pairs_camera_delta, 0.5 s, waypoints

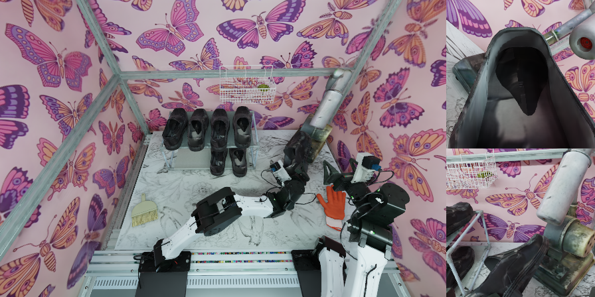R 393 48 626, -11 -74 67, 99 -7 8, 92. L 311 86 811, 40 -66 63, 53 -40 -75, 75. Camera 868, -1 -64 -77

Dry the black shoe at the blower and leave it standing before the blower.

R: position x=+0 y=+0 z=+0 grip=+1 | L: position x=+27 y=-6 z=+15 rotation rx=-8.8 ry=+41.0 rz=-46.4 grip=-41
